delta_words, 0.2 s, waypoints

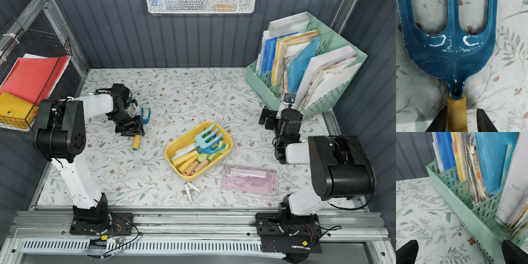R 284 724 578, 12 32 94, 99 7 -15, 90. L -267 823 549, 23 97 11, 97 -22 -4, 31. Camera 840, -2 83 56, 100 3 0

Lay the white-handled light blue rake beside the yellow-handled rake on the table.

R right 0 L left 11 up 33 near 4 tipaway 1 tipleft 1 open 1
